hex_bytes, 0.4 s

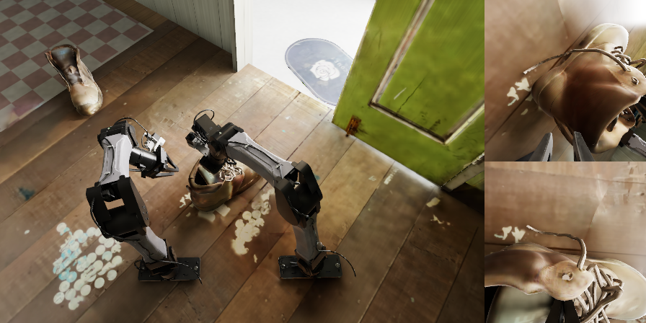R -122 845 486, -26 94 22, 57 -3 82, 3. L -254 835 458, 60 80 9, 78 -61 17, 22. Camera 1008, -2 86 51, 100 3 0

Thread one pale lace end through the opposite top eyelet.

8027FC8018077F8802FFF800800800800800800C32
